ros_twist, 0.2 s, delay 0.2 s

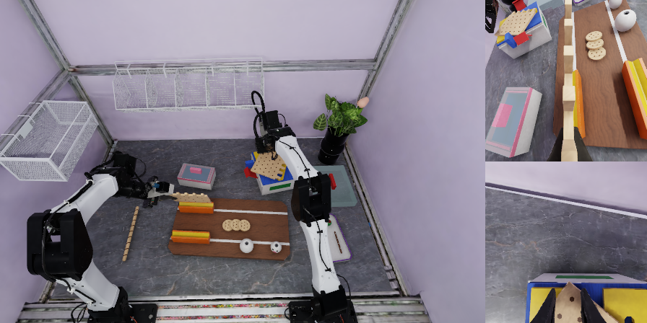R 600 -161 110, 58 13 -81, 21 -98 0, 25. L 342 174 140, 14 -80 -59, -95 7 -32, 6. Camera -118 -63 881, 64 -1 -77, -2 -100 -1

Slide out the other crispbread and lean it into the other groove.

right_twist: {linear: {x: 0.004, y: 0.002, z: -0.013}, angular: {x: 0.00, y: 0.00, z: 0.00}}
right_gripper: {position: 0.024}
left_twist: {linear: {x: 0.000, y: 0.000, z: 0.000}, angular: {x: 0.00, y: 0.00, z: 0.00}}
left_gripper: {position: 0.000}
